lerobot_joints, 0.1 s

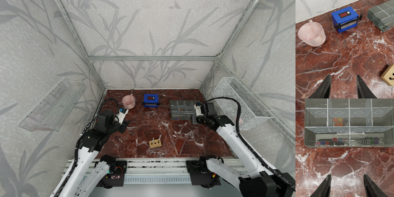R joints 6 65 53 -48 4 7, 281 -287 159, 51 -2 -86, -4 -100 0, 49. L joints -16 45 49 -44 11 10, 238 201 224, 66 -39 -64, -51 -86 -1, 40. Camera -45 55 798, 63 1 -77, 0 -100 -1
{"right_j1.pos": 6.4, "right_j2.pos": 64.5, "right_j3.pos": 53.4, "right_j4.pos": -48.3, "right_j5.pos": 4.4, "right_j6.pos": 7.2, "right_grip.pos": 53, "left_j1.pos": -16.2, "left_j2.pos": 44.6, "left_j3.pos": 48.6, "left_j4.pos": -44.0, "left_j5.pos": 11.2, "left_j6.pos": 9.9, "left_grip.pos": 43}

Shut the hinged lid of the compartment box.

{"right_j1.pos": 6.3, "right_j2.pos": 63.6, "right_j3.pos": 55.6, "right_j4.pos": -49.5, "right_j5.pos": 4.8, "right_j6.pos": 7.3, "right_grip.pos": 54, "left_j1.pos": -16.2, "left_j2.pos": 44.6, "left_j3.pos": 48.6, "left_j4.pos": -44.0, "left_j5.pos": 11.2, "left_j6.pos": 9.9, "left_grip.pos": 43}
